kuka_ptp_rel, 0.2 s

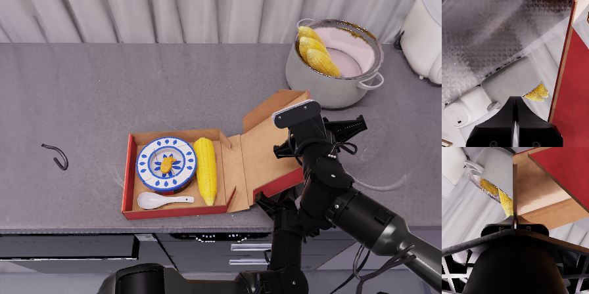R joints 42 75 -57 -67 53 52, 351 -202 221, 88 -22 -42, -4 85 -52, 2. L joints -81 129 -87 89 63 -92, 266 -166 76, 94 -22 -25, 32 80 51, 0. Camera -8 -2 711, 52 -2 -85, -3 -100 0

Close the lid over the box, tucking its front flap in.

R: GRIP(0.0)
L: PTP_REL {A1 0.04, A2 -0.03, A3 -0.05, A4 -0.24, A5 -0.22, A6 0.22}
